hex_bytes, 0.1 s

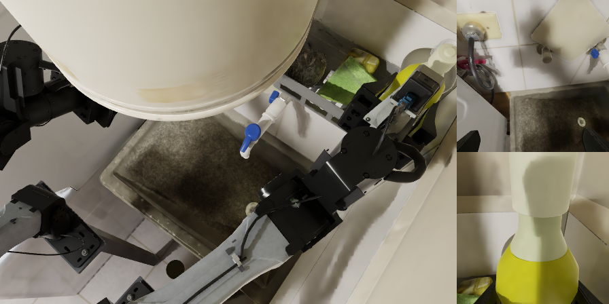R 247 483 248, 67 7 74, 74 -3 -67, 60. L -212 641 359, 56 55 62, 74 1 -68, 92. Camera 1124, 0 95 32, 100 0 0

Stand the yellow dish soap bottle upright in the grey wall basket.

7BE7FE80380080D7FE76E800800800800800800000
